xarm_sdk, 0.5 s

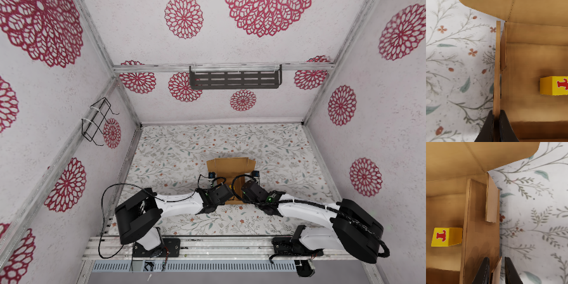R 232 -118 50, 59 15 -80, -1 -98 -20, 18. L 226 46 49, 58 -11 -81, -2 -99 12, 8. Camera -126 41 891, 63 1 -78, -1 -100 -2
right.set_servo_cartesian([231.9, -117.6, 49.6, -166.2, -35.0, -8.8])
right.set_gripper_position(166)
left.set_servo_cartesian([226.1, 45.6, 48.6, 171.6, -35.2, 3.6])
left.set_gripper_position(71)

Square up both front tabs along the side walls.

right.set_servo_cartesian([230.1, -112.8, 53.8, -166.2, -34.5, -8.8])
right.set_gripper_position(82)
left.set_servo_cartesian([226.0, 45.5, 48.5, 171.5, -35.2, 3.8])
left.set_gripper_position(36)
